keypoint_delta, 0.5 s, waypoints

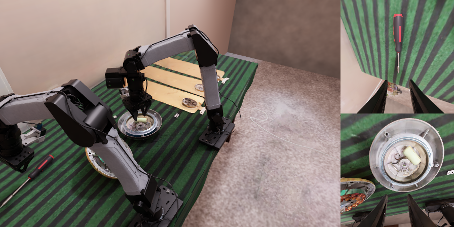R -126 584 711, 2 100 0, 75 -1 66, 42. L -490 577 451, -28 96 7, 88 29 -38, 46. Camera 700, 0 63 78, 100 0 0

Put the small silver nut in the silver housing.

R497497500503500503497500497 L501501499495498503503500500
